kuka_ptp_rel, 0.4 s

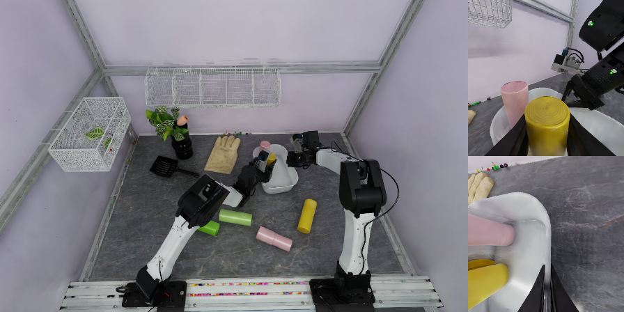R joints 5 124 87 -19 -15 4, 525 -214 50, 51 31 -80, 17 -95 -26, 4. L joints -42 141 82 61 -3 0, 489 -116 112, 78 -62 2, -62 -78 0, 42. Camera -124 51 872, 64 -1 -77, -1 -100 0

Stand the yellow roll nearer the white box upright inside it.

R: GRIP(0.0)
L: PTP_REL {A1 -0.92, A2 2.18, A3 2.15, A4 2.88, A5 -3.95, A6 0.39}
L: GRIP(0.0)
